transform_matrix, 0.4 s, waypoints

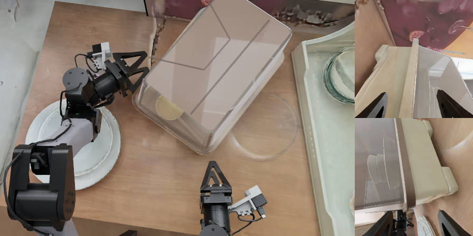R 273 -47 127, 95 16 -26, -25 -6 -97, 66. L 525 165 130, 70 -71 -9, 13 0 99, 69. Camera 193 26 896, 25 4 -97, 14 -99 0
right matrix: 0.168 -0.250 0.954 0.273 -0.986 -0.061 0.157 -0.047 0.019 -0.966 -0.257 0.127; gripper: 0.066
left matrix: 0.704 0.132 0.697 0.525 0.704 0.001 -0.711 0.165 -0.095 0.991 -0.092 0.130; gripper: 0.069

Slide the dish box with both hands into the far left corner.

right matrix: -0.110 -0.125 0.986 0.292 -0.992 -0.047 -0.117 0.041 0.061 -0.991 -0.119 0.140; gripper: 0.071
left matrix: 0.909 0.073 0.410 0.604 0.412 -0.019 -0.911 0.126 -0.059 0.997 -0.047 0.129; gripper: 0.070
